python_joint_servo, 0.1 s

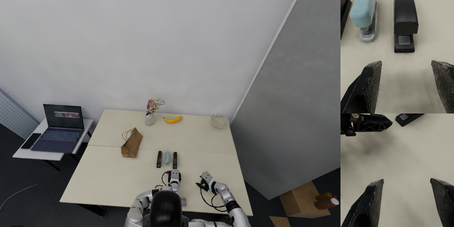R joints -13 -90 23 -10 64 11 39, 268 -194 93, 46 63 -63, 81 -59 0, 46. L joints -50 8 -60 1 -70 17 80, 324 -40 45, 85 -1 -53, -1 -100 0, 49. Camera -59 -4 1057, 68 2 -74, 5 -100 2
right.servo_j([-0.221, -1.572, 0.399, -0.182, 1.116, 0.190, 0.675])
right.gripper.move(0.046)
left.servo_j([-0.868, 0.138, -1.051, 0.022, -1.222, 0.300, 1.399])
left.gripper.move(0.049)

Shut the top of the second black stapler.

finish()
